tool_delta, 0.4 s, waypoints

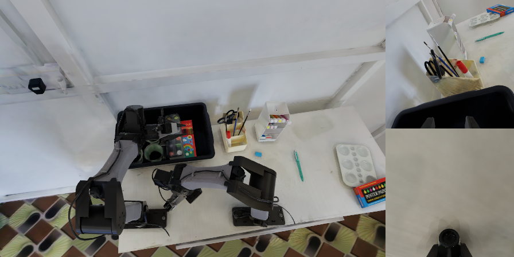R -22 885 197, 13 98 11, -67 0 74, 18. L -49 686 375, 96 21 19, 10 39 -92, 30. Camera 900, -1 87 49, 100 2 0

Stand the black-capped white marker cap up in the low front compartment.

R482500460499505507482 L500500500500500500499
